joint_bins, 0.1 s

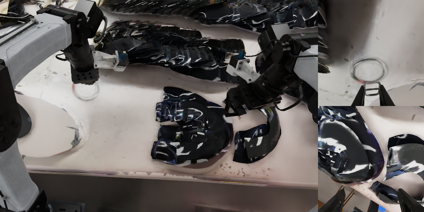R joints 13 107 83 -70 -17 -16, 312 -179 104, -12 27 -95, 45 -84 -30, 81. L joints -10 113 86 -61 -4 62, 374 244 74, 6 6 -100, -95 -29 -7, 23. Camera 18 13 723, 41 3 -91, 11 -99 2

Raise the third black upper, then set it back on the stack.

132 126 124 134 128 135 221 131 130 129 129 128 131 55
